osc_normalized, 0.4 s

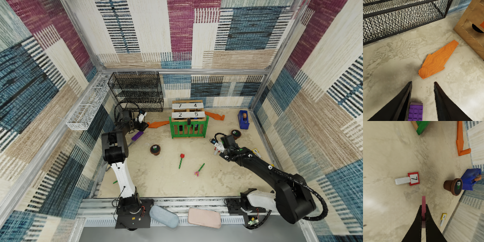R 298 -240 85, 58 -10 -81, 63 -58 52, 5. L 536 326 63, 60 -37 -71, -50 -86 2, 41. Camera -124 30 897, 64 1 -77, -1 -100 -2

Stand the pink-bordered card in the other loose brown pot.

[0.082, -0.046, 0.050, 0.149, -0.284, -0.300, 1.00, 0.000, 0.000, 0.000, 0.000, 0.000, 0.000, 0.09]
